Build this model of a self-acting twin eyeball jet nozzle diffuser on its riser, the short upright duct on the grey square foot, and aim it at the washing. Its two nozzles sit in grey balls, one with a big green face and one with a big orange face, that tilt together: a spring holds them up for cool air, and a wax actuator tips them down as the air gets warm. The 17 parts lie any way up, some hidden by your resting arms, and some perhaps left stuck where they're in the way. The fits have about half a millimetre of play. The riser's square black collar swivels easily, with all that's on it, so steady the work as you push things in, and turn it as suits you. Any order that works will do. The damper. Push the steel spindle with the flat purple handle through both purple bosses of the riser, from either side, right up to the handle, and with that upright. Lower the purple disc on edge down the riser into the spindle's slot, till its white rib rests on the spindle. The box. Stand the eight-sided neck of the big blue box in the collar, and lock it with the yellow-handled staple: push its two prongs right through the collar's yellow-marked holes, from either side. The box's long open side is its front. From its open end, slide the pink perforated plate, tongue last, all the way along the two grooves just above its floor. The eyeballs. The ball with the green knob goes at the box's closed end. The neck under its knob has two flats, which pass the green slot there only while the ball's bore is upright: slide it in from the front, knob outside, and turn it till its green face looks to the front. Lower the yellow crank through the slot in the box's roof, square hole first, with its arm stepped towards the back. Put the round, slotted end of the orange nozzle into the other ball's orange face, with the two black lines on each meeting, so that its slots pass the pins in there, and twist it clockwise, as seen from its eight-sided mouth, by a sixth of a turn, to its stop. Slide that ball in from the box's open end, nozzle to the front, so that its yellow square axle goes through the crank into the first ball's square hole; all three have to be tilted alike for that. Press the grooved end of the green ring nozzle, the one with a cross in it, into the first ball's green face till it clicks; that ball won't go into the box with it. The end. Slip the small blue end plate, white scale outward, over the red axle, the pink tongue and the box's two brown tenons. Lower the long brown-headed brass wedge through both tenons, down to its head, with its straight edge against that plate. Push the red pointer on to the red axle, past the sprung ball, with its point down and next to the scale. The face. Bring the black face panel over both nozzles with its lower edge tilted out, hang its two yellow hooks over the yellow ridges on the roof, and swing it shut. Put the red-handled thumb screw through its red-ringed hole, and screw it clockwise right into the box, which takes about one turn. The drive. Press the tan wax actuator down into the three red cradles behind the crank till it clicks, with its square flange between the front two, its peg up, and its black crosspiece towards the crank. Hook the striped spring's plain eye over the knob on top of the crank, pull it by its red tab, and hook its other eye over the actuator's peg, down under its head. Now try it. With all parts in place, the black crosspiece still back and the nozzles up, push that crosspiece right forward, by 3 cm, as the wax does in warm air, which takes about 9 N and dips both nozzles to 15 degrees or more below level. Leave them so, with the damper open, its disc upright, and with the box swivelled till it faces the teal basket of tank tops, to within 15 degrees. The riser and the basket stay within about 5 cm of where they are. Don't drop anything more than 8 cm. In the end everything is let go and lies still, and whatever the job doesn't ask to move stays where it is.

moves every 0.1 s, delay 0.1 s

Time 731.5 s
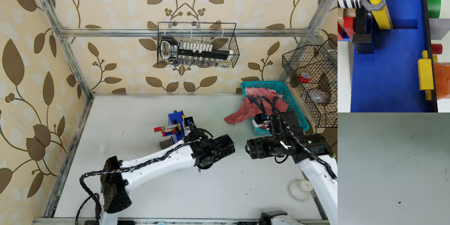C550 R577667342491588547598500520075 L514666347488574567597495524077

R458490505497506499500 L426453496493505489500
R458489506497506498500 L426471497489509498500
R458490505497505498500 L427495495485514509500
R458489505497504498500 L426509492481518515500
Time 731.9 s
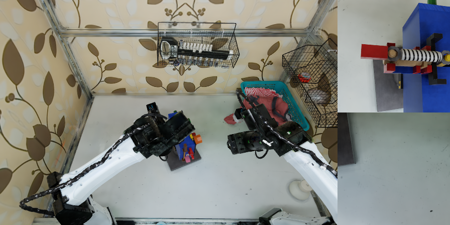C550 R560662345489588546598501521075 L489648347499577563595481525077

R457490505498504497500 L425511490482521515500
R457490505498503497500 L424507488483524512500
R457491505498503497500 L426509487487526508500
R458492505497502496500 L430513487490528505500
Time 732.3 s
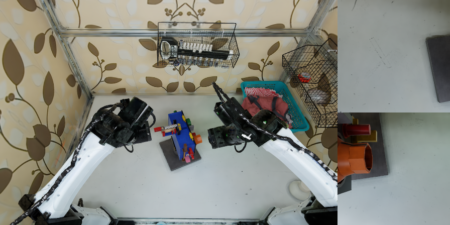C550 R542657348488588545597502523075 L462650347494587549598497518077

R458492505497502496500 L442531489494529503500
R458492505497501495500 L454543493499529502500
R463495503497501495500 L468548500504528500500
R468497501497501494500 L475542508509526499500
